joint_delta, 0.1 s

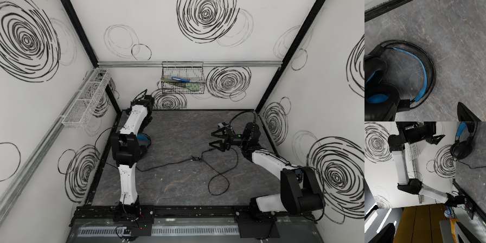R joints 9 81 40 35 -79 91, 282 -92 271, 3 100 -1, -11 0 -99, 74. L joints -7 124 119 -76 -23 -70, 456 316 158, 18 37 -91, 91 -43 1, 74. Camera -131 59 899, 65 0 -76, -1 -100 0

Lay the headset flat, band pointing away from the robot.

R500500500500500500501 L501502509502504501501
